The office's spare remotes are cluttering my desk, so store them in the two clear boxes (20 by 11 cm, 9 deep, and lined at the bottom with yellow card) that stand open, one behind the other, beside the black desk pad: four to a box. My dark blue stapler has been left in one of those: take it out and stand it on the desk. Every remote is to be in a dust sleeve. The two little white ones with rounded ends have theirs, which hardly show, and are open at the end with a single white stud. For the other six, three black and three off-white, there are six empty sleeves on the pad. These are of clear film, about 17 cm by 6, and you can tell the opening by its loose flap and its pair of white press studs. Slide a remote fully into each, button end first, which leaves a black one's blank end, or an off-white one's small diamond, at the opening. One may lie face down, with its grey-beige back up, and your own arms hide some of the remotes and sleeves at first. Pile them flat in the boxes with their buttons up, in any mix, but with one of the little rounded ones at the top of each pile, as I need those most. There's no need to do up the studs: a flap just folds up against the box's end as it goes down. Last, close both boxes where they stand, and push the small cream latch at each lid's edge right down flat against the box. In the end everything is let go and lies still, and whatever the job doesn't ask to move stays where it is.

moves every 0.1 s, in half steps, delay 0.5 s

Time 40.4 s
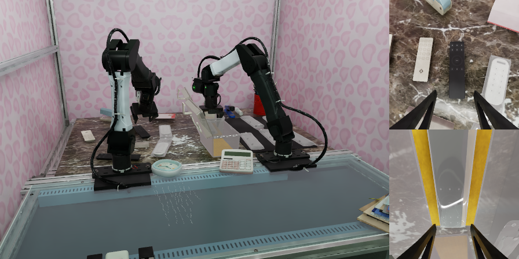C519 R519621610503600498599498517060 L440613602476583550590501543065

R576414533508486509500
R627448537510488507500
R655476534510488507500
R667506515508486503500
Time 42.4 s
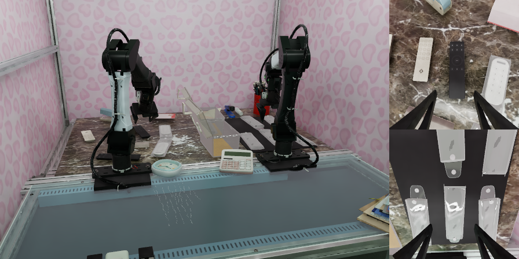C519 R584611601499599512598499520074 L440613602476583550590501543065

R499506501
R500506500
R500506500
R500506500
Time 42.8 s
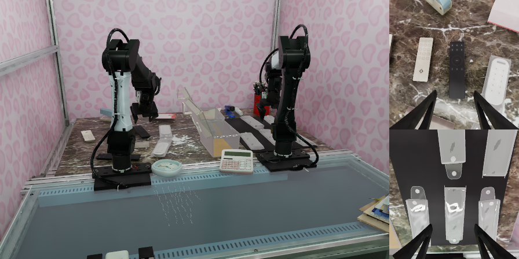C519 R584611601498599513598500520074 L440613602476583550590501543065

hold
hold
hold
hold
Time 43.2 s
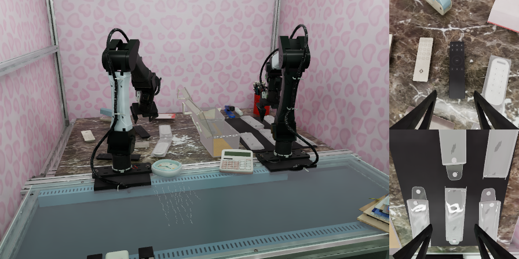C519 R584611602497599513598501521074 L440613602476583550590501543065

R498514516507502499500 L501506516507500499500
R497526531513502499500 L502514534513500499500
R497552528510502499500 L502538540513502499500
R500568523507504499500 L502556540511502500500
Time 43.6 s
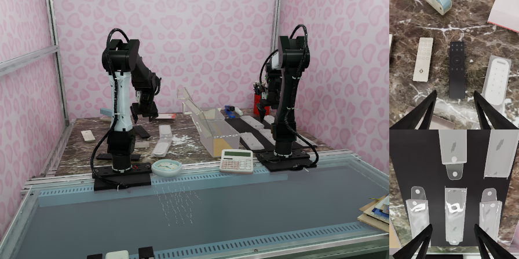C519 R584612602497599512598501521074 L440613602476583550590501543065

R498564513504504499500 L499556528507502499500
R498550510504504499500 L500546523506502500500
R498530510504502499500 L498524521506502500500
R498522504501502499500 L501512518507502499500
R499512501 L503506514
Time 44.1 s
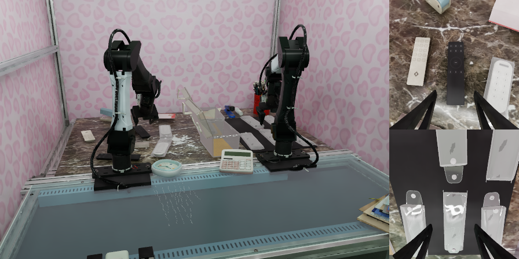C519 R584619603497599514598501521074 L439620604475583551590500543065

R499506501 L503502511504502499500
L503500509
L503498509
L503496509
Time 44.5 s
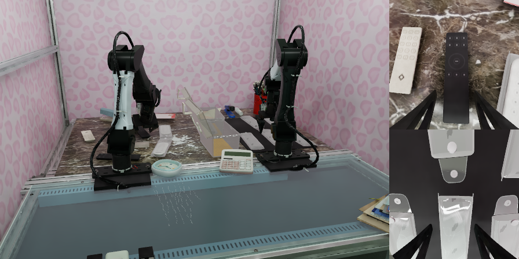C519 R584626603497599513598501520074 L439628605475583550590501544065

L503496509
L504496510
L504498507
L504498507
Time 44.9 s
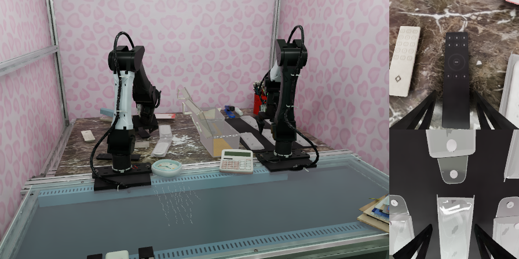C519 R584627603497599513598501520074 L438629605475583550590501544065

L503498506
L504498504
L503498503
L503498503
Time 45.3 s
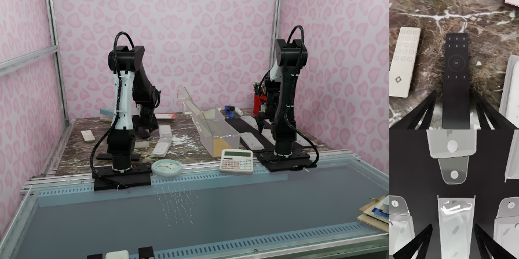C519 R584627603496599513598501520074 L438628606475582551590501544065

hold
hold
hold
hold
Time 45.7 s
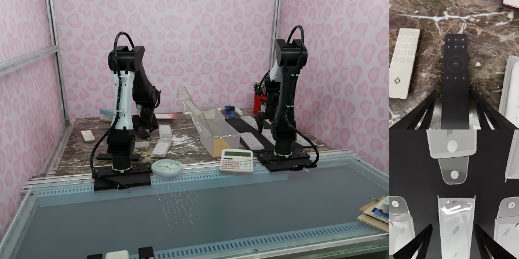C519 R584627603497599513598501519074 L439628606475582551590501543065

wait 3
R500500500500500500460 L500498503500500500460
R500500500500500500460 L500498503500500500460
R500500500500500500460 L501498501500500500460
R500500500500500500460 L500498500500500500460
R500500500500500500460 L500498500500500500460
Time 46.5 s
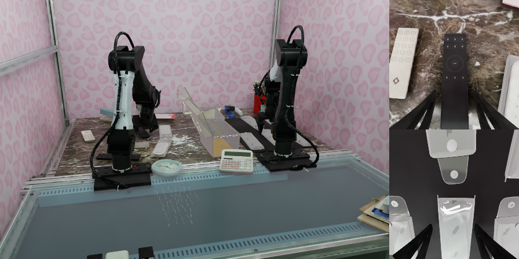C519 R584627603497599513598501519074 L439629606476582551590500543065

R500500500500500500460 L500498500500500500460
R500486486494502500490 L500490489494502503490
R499474470487506501490 L503480480489502503490
R492430472483528502490 L506438472489506503490
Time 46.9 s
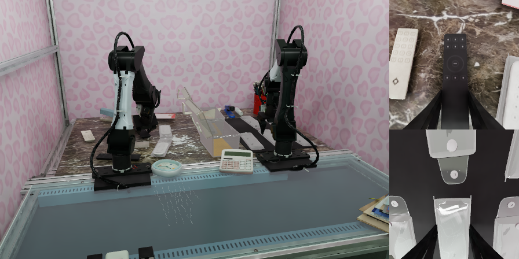C519 R584627603497599513598501519053 L439628607476582551590500543044

R484386477483550502490 L508398465490508504490
R469356508489576503490 L516356462494512503490
R457352522491594503490 L528332465500516503490
R447378520487606501490 L545338451499526501490
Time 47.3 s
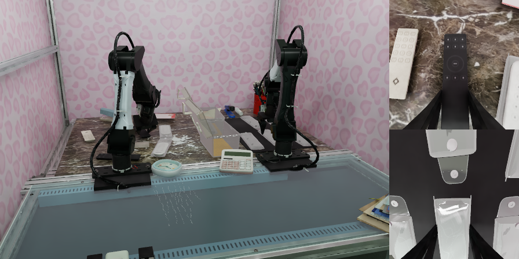C519 R584627602497599512598501519053 L439628606476583550590501543044

R440404513480610500490 L554354435491532503490
R438430510477612497490 L565374418483540502490
R436438511480610494490 L574380412482544504490
R446450513487582495490 L588394404479554504490
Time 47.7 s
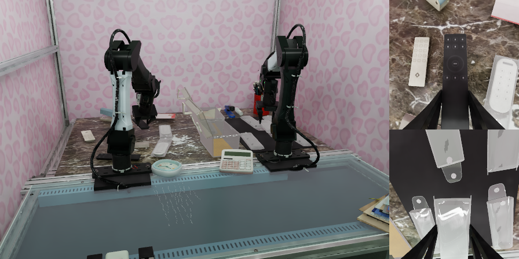C519 R578608606497599510600504492053 L440609604477583550592502539044

R456460515494556497490 L596404397477560505490
R482474504496534496490 L608424396474568505490
R496482498499520496490 L617440396474574505490
R507486493499512496490 L628466402473576507490
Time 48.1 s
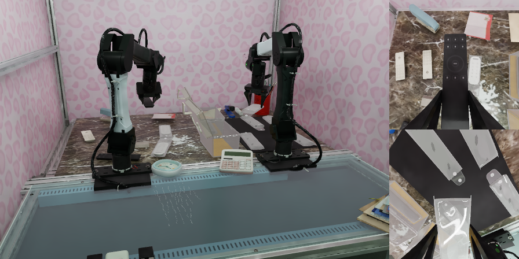C519 R565595613500600504585502447053 L451585598486584553598502522044

R510488496499506496490 L633490408472578508490
R509488497 L639522419470576509490
R507488499 L637538424471572511490
R506488500 L633548436476564509490
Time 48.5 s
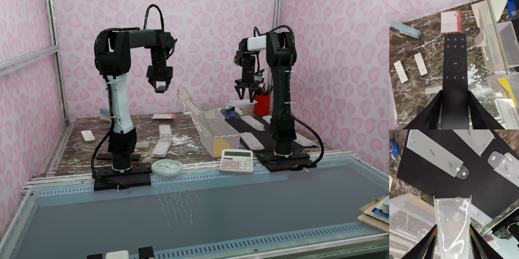C519 R559592615500600502572501430053 L469569586503587548599503488044

R504492502 L628552446480556508490
R503496500 L598542472486538505490
L574532493490524504490
L542512509496510501490
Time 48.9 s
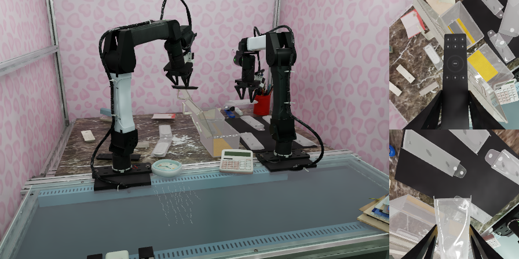C519 R559591615501600501570500429053 L493569575516593532586503449044

L525500515
L508496506
L501496499
L496500493
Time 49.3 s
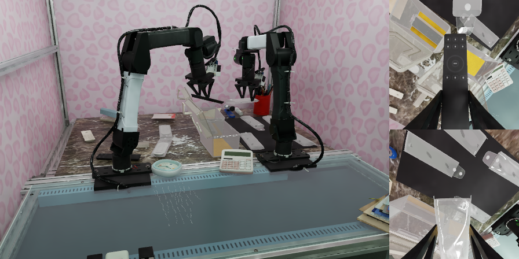C519 R560590615502600501570499428053 L512578570518596519571500429044

L496500493
L497500494
L497500494
L497500494
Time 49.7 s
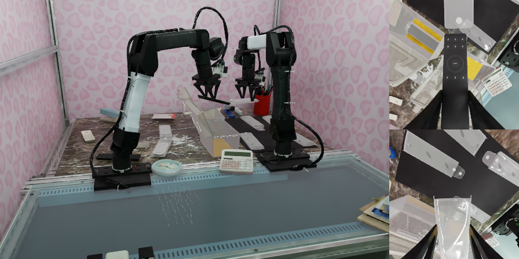C519 R560590615502600501570499428053 L515578572519596519570500428044

L499500496
hold
hold
hold
L507498496501500499490
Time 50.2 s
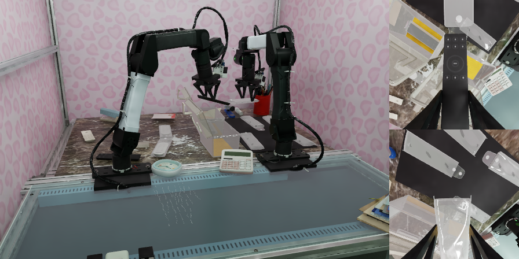C519 R560590615502600501570499428053 L515578572519596519570501428044

L511498495503498497490
L516500496
L520502498
L521502505
L519502515
L518500519
L515498516501498499490
L511492512
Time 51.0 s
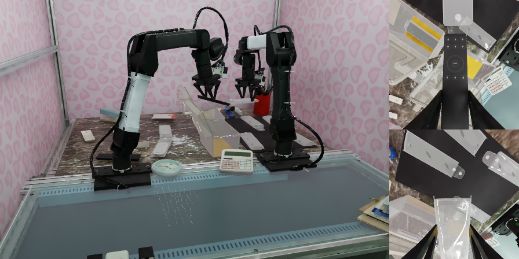C519 R560590615502600501570499428053 L516578571519597518570500428044

L507490507
L508490509501498499490
L512490513503498497490
L519496515507498493490
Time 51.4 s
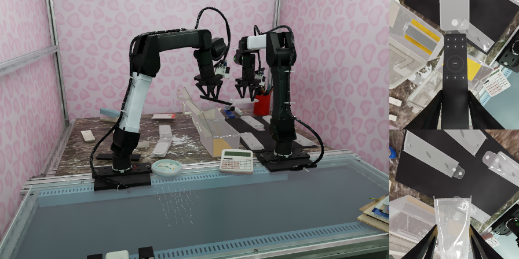C519 R560590615502600501570499428053 L518578573520596519569500428044

L524500516513498488490
L522508515516498485490
R499500496 L519508515519498482490
R496500493 L519500515522498479490
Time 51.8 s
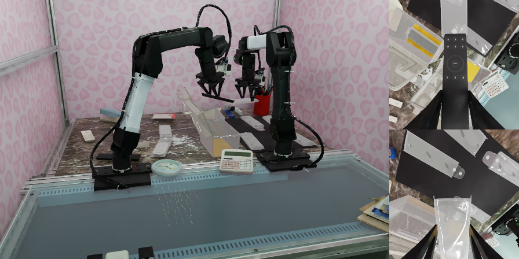C519 R560590615502600501570499428053 L520576574521596520569500428044

R496500493 L518494513523498478490
R496500493 L518496513523498478490
R499500496 L517500512522498479490
L515502513519498482490
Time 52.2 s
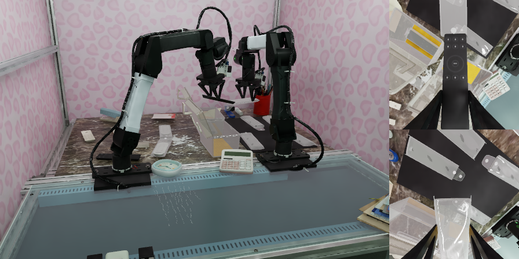C519 R560590616504600503570499428053 L520580574522595521569500428044

L515504513517498483490
L513506510513498488490
L506508506509498492490
L501504501506498494490
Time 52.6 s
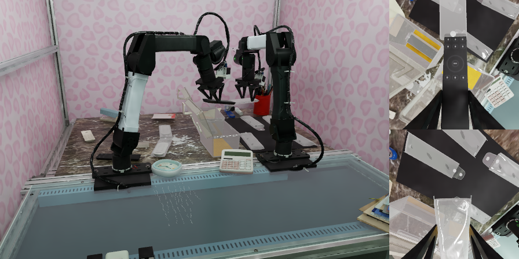C519 R560590615503600501570499428053 L521582575529592528569500428044

L500502500504498496490
hold
L497498497
L497498497
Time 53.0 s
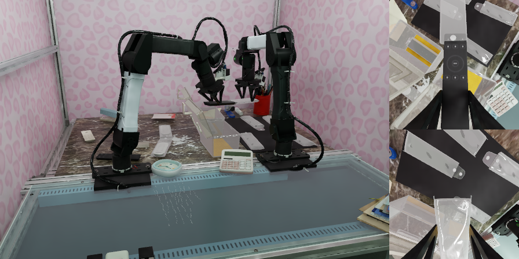C519 R560590615503600501570499428053 L522584576533589532569500428044

L497498497
L497498497
hold
hold
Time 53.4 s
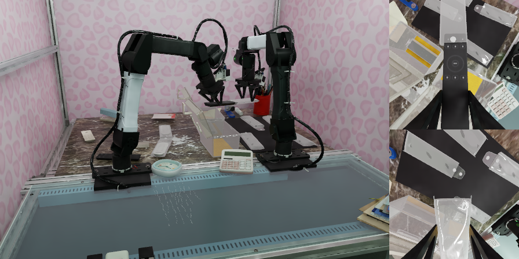C519 R560590615503600501570499428053 L522584576534588533570500428044

hold
hold
hold
hold
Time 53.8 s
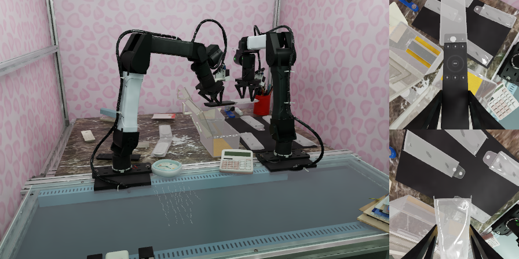C519 R560590615502600501570499428053 L522585576535588533570500428044

L504498510501500499490
L508498520504500496490
L518504530503500497490
L527508540501500499490
L543510550500500500490
L552510561
L554510562500500503490
L550512558
